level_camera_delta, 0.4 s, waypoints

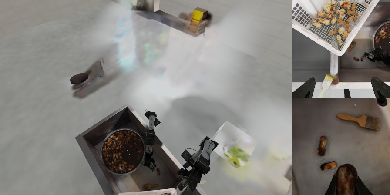R 54 1705 291, 18 87 -45, -91 -2 -40, 27. L 256 1135 91, -39 87 -29, -63 -2 78, 92. Camera 1447, 0 80 60, 100 0 0

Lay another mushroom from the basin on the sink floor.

R533607471501509499497 L500500500500500500500
